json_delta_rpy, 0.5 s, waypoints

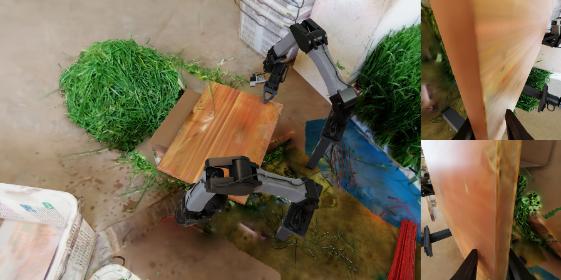R 328 -263 278, -1 81 -59, 8 -59 -80, 35. L 280 257 290, -3 -82 -57, 5 -57 82, 37. Camera 102 691 1365, 27 -48 -83, -87 -49 0

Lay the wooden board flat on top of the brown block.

{"right": {"position": {"x": 73.0, "y": 10.4, "z": 45.2}, "rotation": {"roll": 9.2, "pitch": -7.4, "yaw": -12.2}, "grip": 0.30}, "left": {"position": {"x": 89.9, "y": 3.8, "z": 30.1}, "rotation": {"roll": -7.0, "pitch": -12.8, "yaw": 14.1}, "grip": 0.32}}
